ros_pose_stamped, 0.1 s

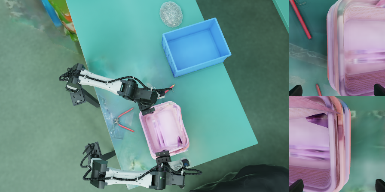R 385 -333 185, 33 24 -91, -2 -96 -27, 92. L 390 -35 182, 33 -25 -91, -3 -97 25, 93. Camera 312 -196 1362, 6 18 -98, 95 -32 0
right_pose: {position: {x: 0.3854, y: -0.3334, z: 0.1847}, orientation: {x: -0.977, y: 0.034, z: -0.167, w: 0.131}}
right_gripper: {position: 0.0922}
left_pose: {position: {x: 0.3904, y: -0.0348, z: 0.1816}, orientation: {x: 0.978, y: 0.007, z: 0.167, w: 0.128}}
left_gripper: {position: 0.0930}

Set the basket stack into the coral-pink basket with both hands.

finished: true
